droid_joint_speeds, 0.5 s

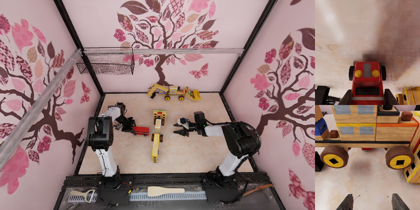R joints 15 102 41 17 -60 -42, 310 -71 92, 12 93 -34, 99 -11 4, 45. L joints 0 112 74 -57 29 -83, 331 222 49, -8 -48 -87, 99 -12 -2, 36. Camera -123 63 887, 63 -1 -77, -2 -100 0

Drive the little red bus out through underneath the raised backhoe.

[0.00, 0.00, 0.00, -0.02, 0.00, 0.01, 0.51, 0.07, 0.04, 0.02, -0.06, -0.01, 0.08, 0.77]
